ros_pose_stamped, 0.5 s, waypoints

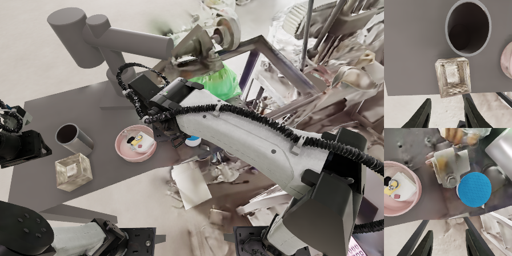R 291 56 173, 39 5 -92, 16 -99 1, 41. L 220 435 177, 24 8 -97, 31 -95 0, 41. Camera 22 1 623, 53 0 -85, -1 -100 -1
right_pose: {position: {x: 0.2906, y: 0.0558, z: 0.1734}, orientation: {x: -0.977, y: -0.079, z: -0.198, w: 0.010}}
right_gripper: {position: 0.0408}
left_pose: {position: {x: 0.2195, y: 0.4354, z: 0.1774}, orientation: {x: -0.980, y: -0.156, z: -0.125, w: 0.021}}
left_gripper: {position: 0.0411}

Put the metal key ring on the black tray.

right_pose: {position: {x: 0.3266, y: 0.2010, z: 0.1002}, orientation: {x: -0.974, y: -0.095, z: -0.204, w: 0.016}}
right_gripper: {position: 0.0402}
left_pose: {position: {x: 0.2193, y: 0.4354, z: 0.1767}, orientation: {x: -0.980, y: -0.156, z: -0.125, w: 0.021}}
left_gripper: {position: 0.0404}
